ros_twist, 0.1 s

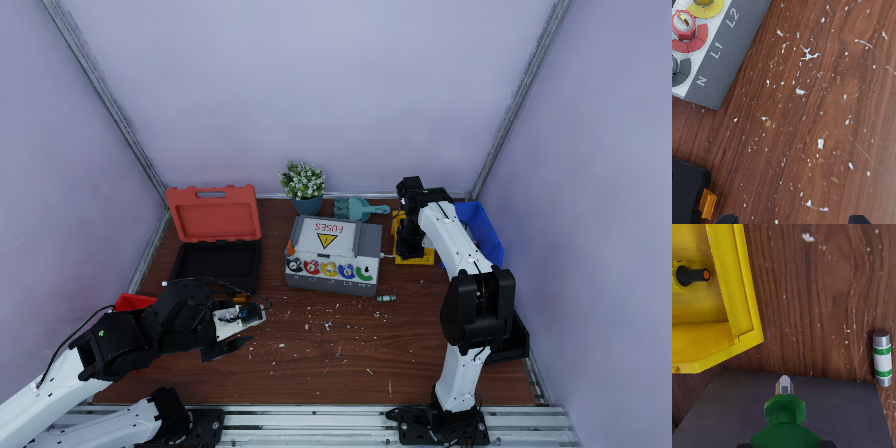R 387 -251 157, 18 -2 -98, -97 16 -18, 30. L 146 130 232, 41 -50 -76, -91 -30 -29, 48. Camera -117 -69 877, 64 1 -77, 0 -100 -1

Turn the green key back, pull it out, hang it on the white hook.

right_twist: {linear: {x: 0.000, y: -0.006, z: 0.005}, angular: {x: 0.00, y: 0.00, z: 0.00}}
right_gripper: {position: 0.018}
left_twist: {linear: {x: 0.000, y: 0.000, z: 0.000}, angular: {x: 0.00, y: 0.00, z: 0.00}}
left_gripper: {position: 0.049}
